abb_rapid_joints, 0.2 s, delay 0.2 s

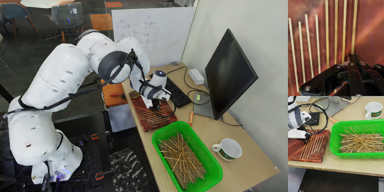R joints 17 45 4 -110 -8 155 23, 563 229 43, 0 1 -100, -6 100 1, 3. Camera 249 -327 875, 25 62 -74, 95 -31 6
MoveAbsJ [17.0,44.7,4.4,-110.5,-8.2,155.2,22.9], vmax, fine, tool0;
g_MoveTo 3.2;

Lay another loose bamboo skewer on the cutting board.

MoveAbsJ [16.9,44.3,4.5,-110.8,-8.2,155.1,22.8], vmax, fine, tool0;
g_MoveTo 0.0;
